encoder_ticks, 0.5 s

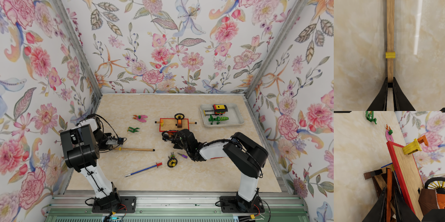R joints 46 109 47 31 13 -46, 357 15 60, 74 46 -50, 65 -30 69, 15. L joints 22 108 66 -54 11 114, 292 387 14, -1 -21 -98, -100 4 0, 10. Camera -137 60 876, 64 -1 -77, 0 -100 1
2577,3283,2581,2401,2192,1526,15,2296,3280,2802,1437,2171,3348,10

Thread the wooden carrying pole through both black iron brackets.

2608,3176,2486,2387,2225,1553,14,2259,3311,2934,1345,2174,3311,0
